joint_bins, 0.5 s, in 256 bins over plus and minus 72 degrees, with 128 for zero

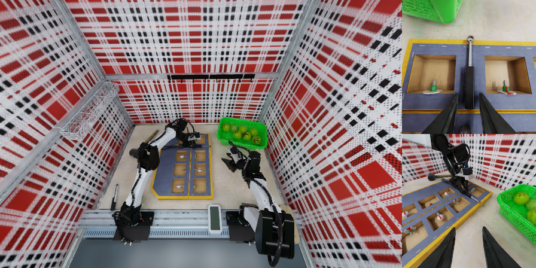R joints -7 60 26 3 -48 -24, 299 -218 173, 67 66 -34, 70 -71 0, 43. L joints -24 145 131 -57 34 60, 470 -11 64, 0 -62 -79, -100 0 0, 35. Camera -123 -76 892, 65 1 -76, 0 -100 -1

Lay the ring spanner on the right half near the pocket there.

128 128 128 128 128 128 121 134 77 48 192 129 93 98
